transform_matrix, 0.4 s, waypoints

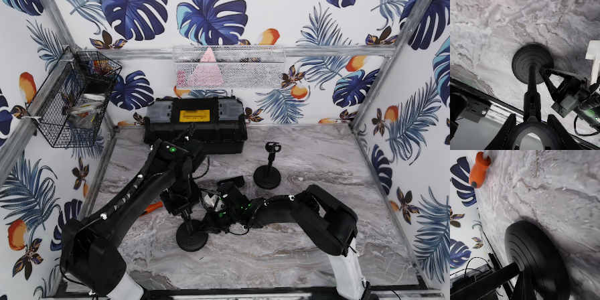R 240 135 32, -8 81 -58, 6 -58 -81, 0. L 235 169 185, -2 2 -100, 53 -85 -2, 34. Camera -118 54 883, 64 -1 -77, -2 -100 0
right matrix: 0.995 0.062 -0.080 0.240 0.101 -0.577 0.811 0.135 0.004 -0.815 -0.580 0.032; gripper: 0.000
left matrix: 0.847 0.531 -0.016 0.235 0.531 -0.847 0.016 0.169 -0.005 -0.022 -1.000 0.185; gripper: 0.034

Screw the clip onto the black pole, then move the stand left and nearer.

right matrix: 0.996 0.016 -0.089 0.232 0.077 -0.662 0.745 0.122 -0.047 -0.749 -0.661 0.006
left matrix: 0.992 0.128 -0.018 0.236 0.129 -0.991 0.029 0.167 -0.014 -0.031 -0.999 0.180; gripper: 0.000
